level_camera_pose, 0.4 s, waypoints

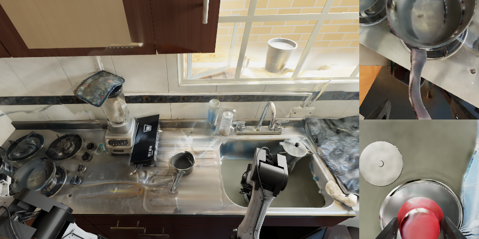R 363 983 396, 40 91 12, 15 6 -99, 54. L -643 715 264, -29 87 40, 89 8 45, 74. Camera 1043, -2 71 70, 100 3 0
R591746349540591512515506401054 L339679316471587540589508545074

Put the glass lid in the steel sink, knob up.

R591750345542590508514502401076 L339679316471587540589509545075
